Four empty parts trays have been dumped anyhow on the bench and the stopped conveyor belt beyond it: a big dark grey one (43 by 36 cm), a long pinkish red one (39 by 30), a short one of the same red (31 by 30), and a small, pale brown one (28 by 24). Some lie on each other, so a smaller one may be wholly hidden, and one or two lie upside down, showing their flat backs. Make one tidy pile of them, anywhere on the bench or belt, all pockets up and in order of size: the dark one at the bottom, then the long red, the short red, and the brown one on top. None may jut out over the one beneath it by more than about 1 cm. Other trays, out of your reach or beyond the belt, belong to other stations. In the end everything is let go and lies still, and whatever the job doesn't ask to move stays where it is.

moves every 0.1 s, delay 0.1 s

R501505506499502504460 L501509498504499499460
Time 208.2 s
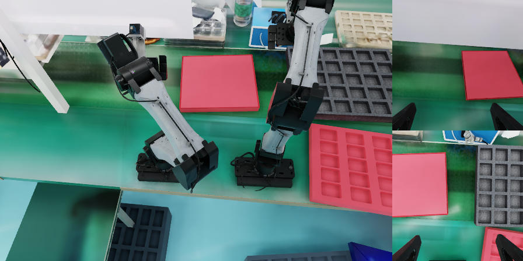C558 R559650421503588547600501492095 L456647405507552585600499492094

R502509511497504508460 L501517497507497497460
R504527522496507515460 L505537497510498496460
R504540531497509520460 L509546500512500495460
R502552538498511524460 L512558511510506493460
R500558543498512527472 L512560520508509492473
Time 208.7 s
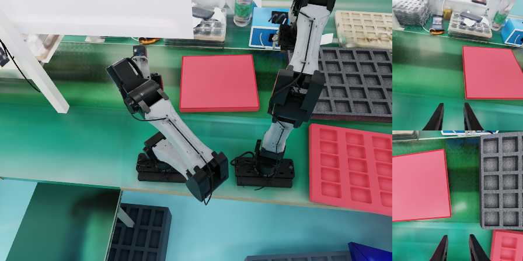C558 R562660427495591541598512485020 L457665403507549587600494496018

R497558548499513529489 L512554537504514491490
R495557551500513530500 L514546549502517490500
R491555552500512530500 L510531561499515491500
R488553552499511530500 L506522568498512493500
R485553551498509529500 L504511576500508495500
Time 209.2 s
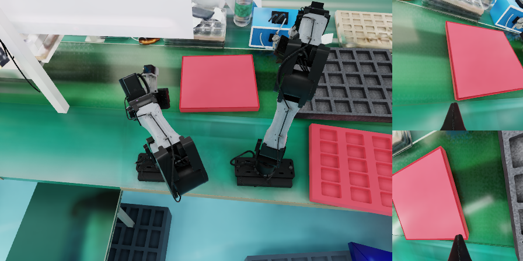C558 R563686444471589536585541468000 L463695415533556576594472480000

R482553550497508528500 L502505583501504497500
R482546544498506525500 L500500593502501498500
R483538540499505521500 L500501598502498497500
R484525529501503516500 L500507587501496495500
R486518521501502513500 L501512573499494494500
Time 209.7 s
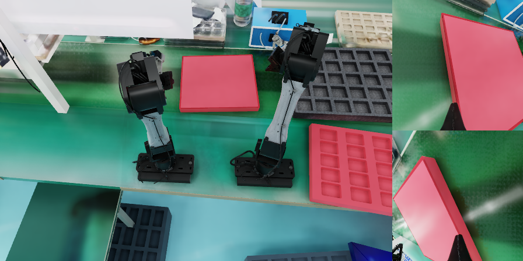C558 R560711459450580533567560455000 L467708444544564563589460478000

R489507512502501509500 L501512551499494494500
R492500508501500507500 L502512538500494494500
R493496506501500505500 L501505523501495496500
R493496504500500505500 L501498516502497498500
R493498502500500504500 L500492513504499500500
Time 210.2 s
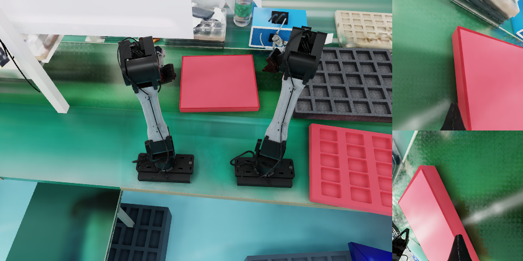C558 R558714462446577535562564455000 L467717458545564562587452487000

R493499501499499504500 L501491512504500500500
R494499501499499503500 L501492511504500500500
R495500500 L501493510503500500500
R496500498 L501494508
R498500498 L501498504
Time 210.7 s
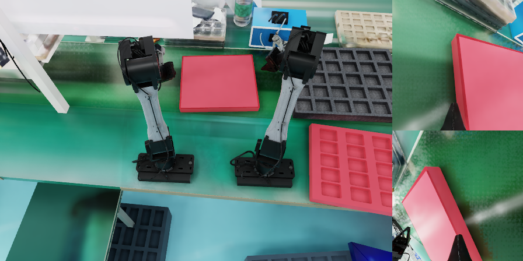C558 R557714464444575535561566456000 L467715461544562564587453486000

R500500498
L500502500
hold
hold
hold
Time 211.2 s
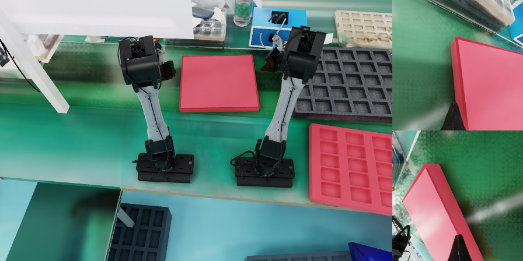C558 R557714463443575534560566455000 L467715461545562565587453486000

hold
R499508500 L502506501
R497515500 L504512502
R494521499 L506518501
R491526498 L508520500
R489521498 L509514499
R489515500 L510511497
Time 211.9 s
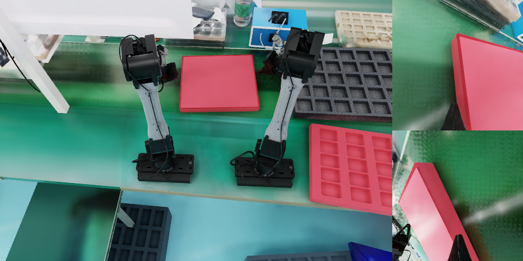C558 R555718463443575534560566455000 L469719463545562564587453485000

R492508501 L508507496
R494505500 L506506496
R497504499 L502506494
R499504498 L501507493
R500502498 L500508492
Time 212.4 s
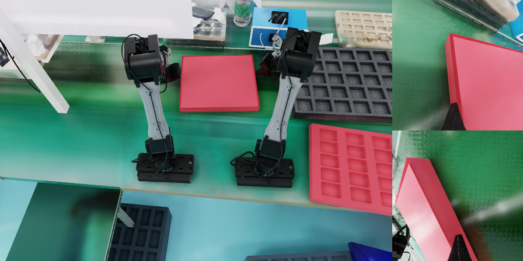C558 R552721463443575534560566455000 L472720464545561565587453484000

R500502498 L500507492
R500502498 L500507492
R500502498 L500507492
R500502498 L500506494
L500503497
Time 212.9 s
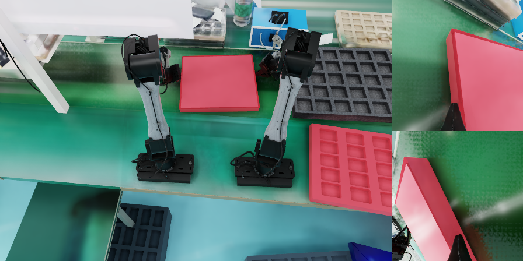C558 R552721463443575534560566455000 L472721462545562565587453485000

hold
R501497501
R501497501
R501497500
R500497500
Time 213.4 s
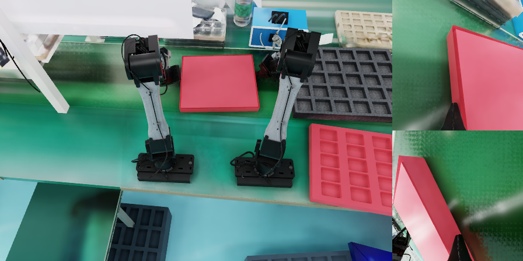C558 R552722463443575534560566455000 L472721462544562565587453485000

R500497500
R500496501
R500496501
R500496501
R500498501
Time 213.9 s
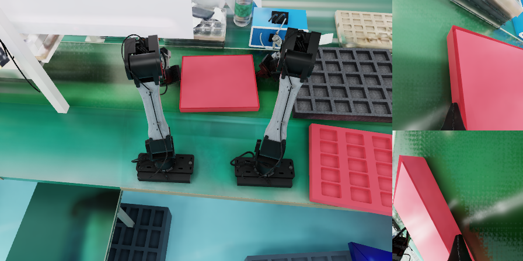C558 R552722463444575534560566455000 L472721462544562565587453485000

hold
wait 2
R498500500 L502500500
R495500501 L505501500
R493500501 L508500500
R492500500 L509500500
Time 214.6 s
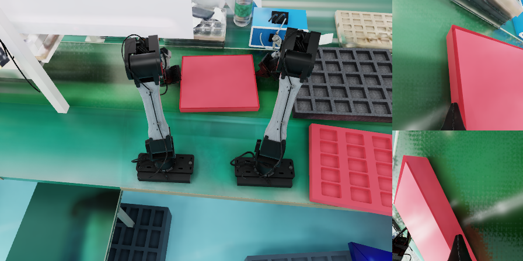C558 R551721463444575534561566455000 L473721462544562565587453486000

R489499499500499503500 L512498498501503498500
R487497499500498505500 L515496497501505496500
R485496499500497506500 L517495496501507495500
R483495499501496507500 L519495495501509494500
R483495497499498509500 L518493494500508492500
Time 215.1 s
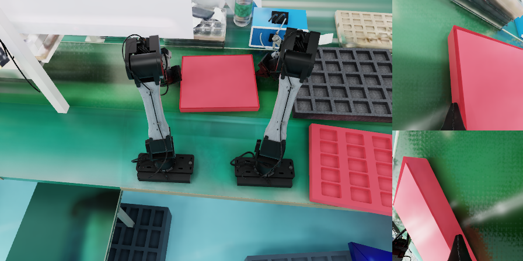C558 R551721463445576535561565454000 L472722462542562566588454487000

R483495495498499511500 L517492493500507490500
R477489492497503516500 L511487489499503483500
R471483490497506521500 L505481485498501477500
R458468483503502523500 L494469476496498470500
R449454480511497522500 L487458470494497466500
R442440478519491519500 L482440471498497467500
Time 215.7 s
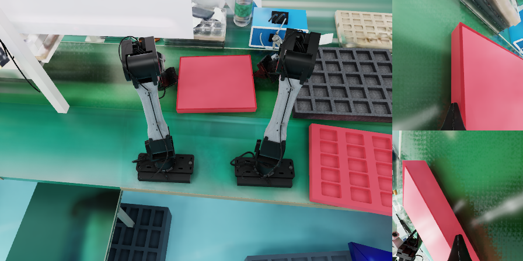C558 R548718460441571539551570450000 L468720458547558566580440496000

R440433482525488516500 L480430474501498468500
R442431490530486512500 L480429475502499468500
R441433493533484509500 L479433474501499466500
R440440496534480506500 L478440475499498465500
R440445496536478503500 L479441477499497466500
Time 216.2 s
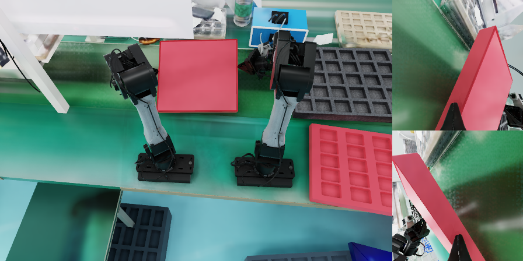C558 R528695452431552549550585480000 L449701451549542577557418508000

R442445502537477501500 L481441480500496468500
R442443504539476500500 L481441482500496469500
R441448507540475500500 L480445486496495467500
R440453507541475500500 L479450488492494465500
R443455510543476501500 L483454491495497471500
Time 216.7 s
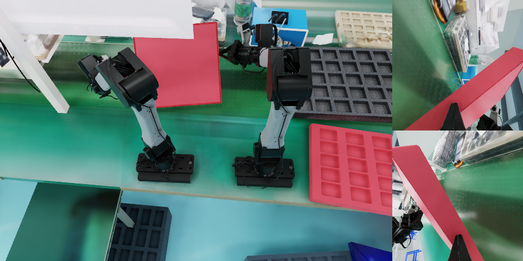C558 R509679453422536551553581524000 L430687446542532585527406522000

R447458512544476501500 L487458493499500478500
R456467512540479500500 L495464496510506493500
R462471509538480500500 L499469498518511506500
R470476506537482499500 L507475499524515516500
R476480505538483498500 L512476500528517523500
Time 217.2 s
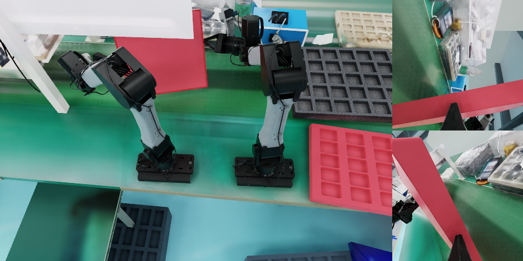C558 R495670458414518548548561563000 L418678445536527589519404522000

R482486503538484497500 L519476501530519528500
R486489502538485496500 L523479500530519531500
R491494498537486496500 L527479499530520533500
R494497494537487495500 L531479498530521534500
R500499494537488495500 L535480500529521536500
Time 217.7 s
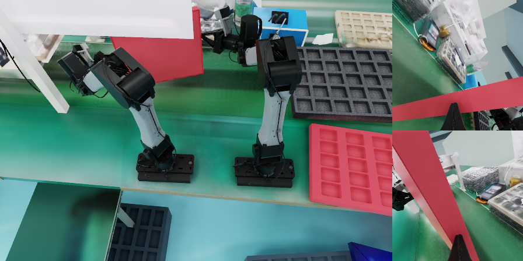C558 R494668461411506545545530584000 L417675446536517592553416495000

R504502494536490494500 L538480501528520537500
R506507494535491494500 L539483501528518538500
R507510494535492493500 L539485501527517540500
R504511495533493493500 L535488501526516538500
R502512495531493493500 L532491503524514536500
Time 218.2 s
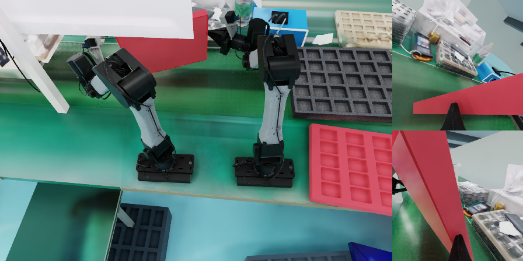C558 R500668463410496544544492589000 L425677448541512590580448470000

R498511494526493494500 L528492503521513530500
R496510494522493495500 L525493502518512525500
R493507492515493496500 L521490501514511517500
R490505491510492497500 L519491499510510511500
R489505492507492497500 L519492498506509506500
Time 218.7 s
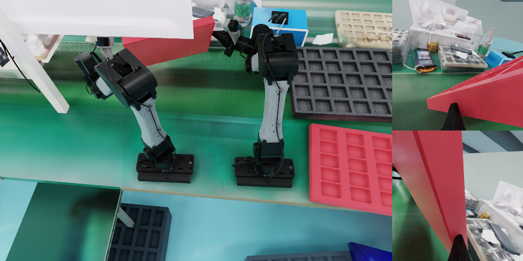C558 R503671464411490544544468584000 L428677449543511590589480460000

R490507492504492498500 L519492498505509503500
R490508493503493498500 L519492498504509502500
R490508494503493498500 L519492498504510501500
R490508493502493498500 L519492498503509501500
R490507493502493498500 L518492497503509501500
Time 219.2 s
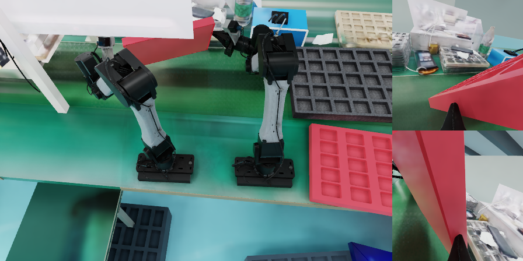C558 R503670464410489543544465583000 L428677449542510590590484460000

R490507493501493498500 L518492497503509501500
R490507493501493498500 L518492497503509500500
R491516491503492497500 L519498495504510502500
R492525489505492495500 L519504493505511503500
R492541485505491494500 L521516488503512503500
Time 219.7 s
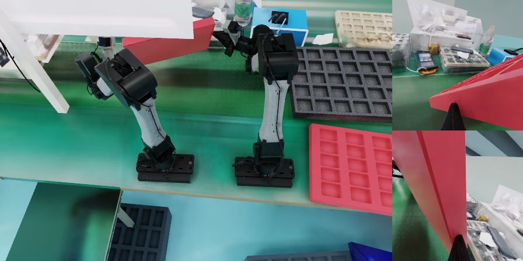C558 R504671464410489542543463582000 L428677449542510590590486459000

R492552481504491493500 L522526484501512503500
R493556473495493494500 L521528476498511502500
R495554467487495494500 L521528470494508500500
R496540463478498497500 L522523467491507497500
R498530464471501500500 L525518465489506495500
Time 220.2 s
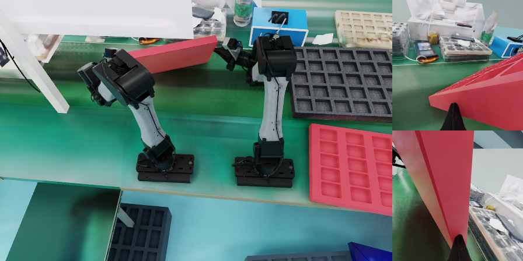C558 R505688458409496542540465584000 L429689444542517589591489459000

R498529463468503500500 L525519463485504493500
R499530463468504499500 L526522460482504492500
R500536461468505498500 L527531458477504489500
R500541460467505496500 L528538457473504486500
R498547462465504495500 L528544458469504484500
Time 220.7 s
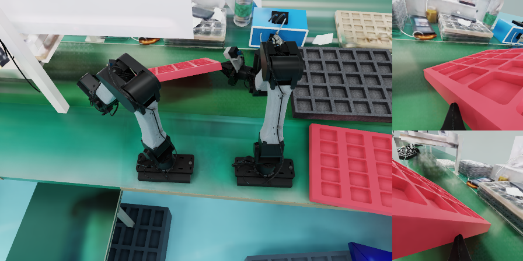C558 R507697446414514549549495587000 L431698433540534585592482464000

R496550464463503494500 L529549459467505482500
R494550470464501494500 L528548465467504480500
R492551473465500495500 L527542471468503480500
R490544477470499496500 L524530479474502483500
R489536481475498497500 L523523483478502485500
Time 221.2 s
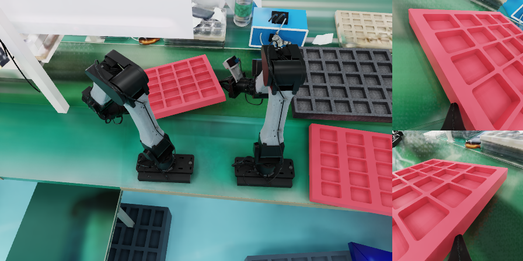C558 R509712439421540548559523578000 L434716423545557569588461474000

R489530483479498499500 L522516486482501485500
R489525483482497500500 L522511487485500485500
R493517487487498501500 L516504490491500489500
R497511492492500501500 L510500492495500493500
R503508494494500501500 L504500491496501493500
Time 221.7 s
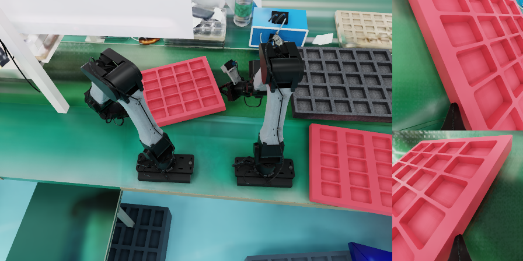C558 R510720438425551543563532571000 L435722422547563562587457478000

R509507496495499501500 L498500489496501493500
R515505497495499501500 L492497488495501493500
R519500500497499501500 L488493487496500493500
R519488501 L488479489497500495500
R515477499 L492468490498500496500
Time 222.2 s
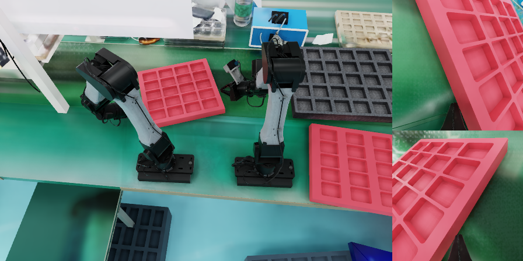C558 R513720438425552541562535570000 L431722421549563560586454478000

R509478498 L498472490497500495500
R506484499 L501478491498500496500
R504496498 L502486492498499496500
R505503496496500501500 L502490493498499497500
R505502498 L500490494498499498500
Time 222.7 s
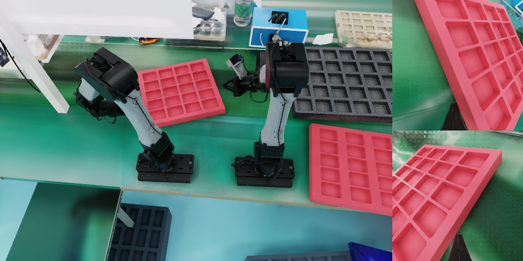C558 R514714438424552540561535571000 L430718420551563559585452477000

R505501500 L499490494
R504500501 L499491495
R502500501 L499493497
L501497498
hold
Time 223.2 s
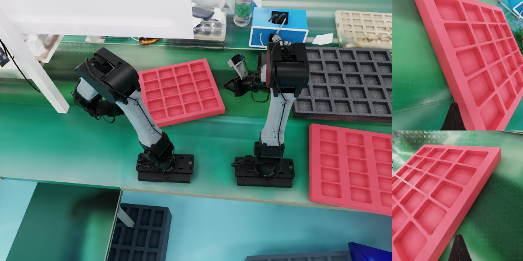C558 R515714438424552539561536570000 L430715419551562559584451479000

hold
hold
hold
hold
hold
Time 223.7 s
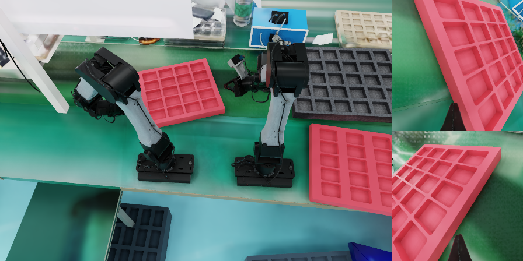C558 R516714437424552539561537570000 L430715418552563558584450479000

hold
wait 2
R504493500499501498540 L503489501500497502540
R508487500498502496540 L506478502500495504540
R529479501495508491537 L524474504498492508532
R547472501494513487513 L542479504495491509508
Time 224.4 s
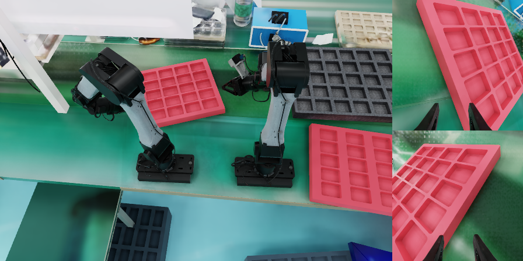C558 R517713438425554538562538568041 L430710419547564561587455480040

R568473500492518484507 L557493503491489509500
R577481495488520483500 L555503504490485511500
R580492490485520483500 L549511504490480512500
R580497487483519483500 L543513506491476513500
R579498487483518484500 L535512508493472513500
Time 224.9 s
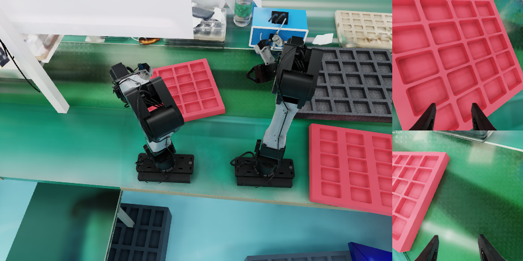C558 R545702442446567551583530547050 L457705418533576556594470484045

R580499488484517485500 L531510509495469514500
R580504488483516486500 L523511511496468515500
R579507487482515488500 L517511513497469517500
R578506487482514488500 L504512516498471516500
R578505487483513489500 L497507521500475516500
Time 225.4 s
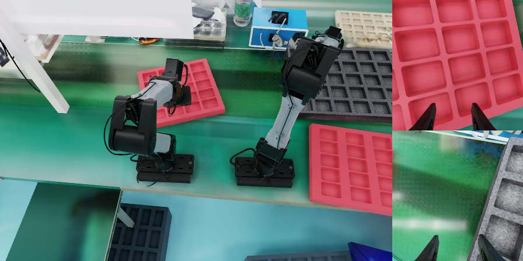C558 R579699444471581551595521522050 L477711417509587549599489502045

R578506486483512490500 L492500519503480510500
R578507486483512490500 L491498514505486506500
R577509485483512491500 L493497509505491504500
R575509484482512492500 L496498507504494503500
R566511484483511493500 L498499506503496502500
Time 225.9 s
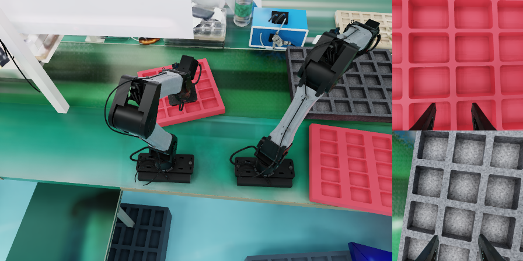C558 R614700444490590543600510502050 L476712421492587548598500518045

R558513484484510495500 L498499506503496501500
R539517483485508497500 L499499506503497501500
R527518485486507498500 L500499505
R510515485489504499500 L501499504
R502509488491503500500 L500499502
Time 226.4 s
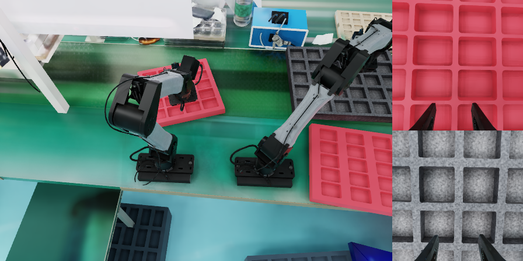C558 R636704443501594533599502490050 L475712422489586550598501521045

R499505490494502500500
R499504492495502500500
R500504494496502499500
R500504494496502499500
R499504494496502500500
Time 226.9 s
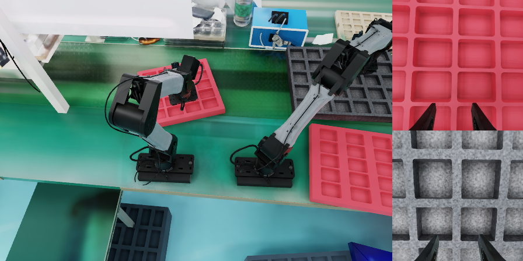C558 R636705441502595530599501489050 L475712423488585551598501522045

R498503496497501500500
R497503497
R498502498
hold
hold
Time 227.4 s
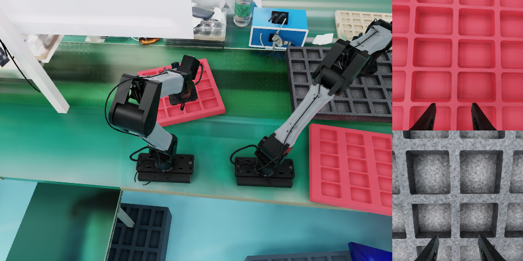C558 R636706440502596526599501488050 L475712423488585551598501522045

R499498502
R500498501
hold
hold
R500498501
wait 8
R500505502 L500506501
R500511504 L500512503
R500518505 L500519504
R501523505 L499526505
R501522506 L498524504
R501520506 L498518506
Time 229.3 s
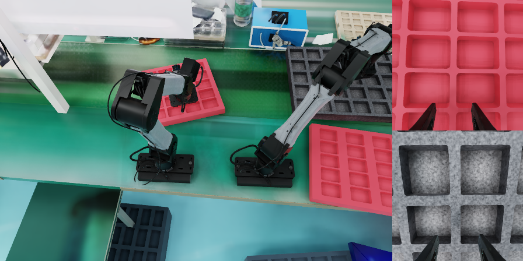C558 R636710440502597526599501487051 L475716423488586550598501521045

R501516506 L499511506
R500514505 L499510503
R499512505 L499508501
R498512504 L498507500
R497512503 L498507499
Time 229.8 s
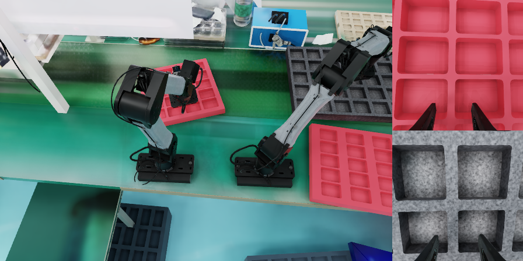C558 R637712440504596527599500487051 L476718425489585552598500521045

R498511503 L498508498
R498511502 L498508497
R498510502 L498507497
R498510501 L498505497
R498508500 L498504497
